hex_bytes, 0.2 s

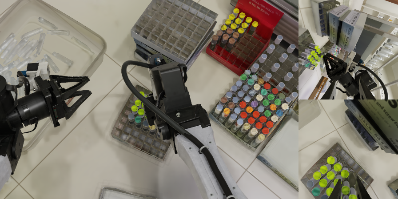R 26 856 307, -16 85 51, 96 0 30, 22. L -139 760 299, 85 19 49, 0 -93 36, 35. Camera 970, 0 94 34, 100 0 0

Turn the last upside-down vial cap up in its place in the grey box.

7D4817827800800800C7C8008008008008008009C1
